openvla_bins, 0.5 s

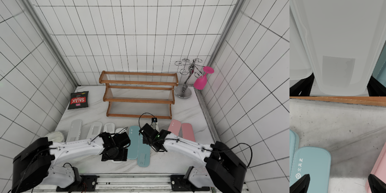R 58 254 752, 0 19 98, 100 -2 1, 93. L -169 368 707, 0 67 74, 100 0 0, 93. Camera 791, 0 -65 -76

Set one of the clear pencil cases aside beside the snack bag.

128 128 128 128 128 128 255 128 127 129 126 128 128 255
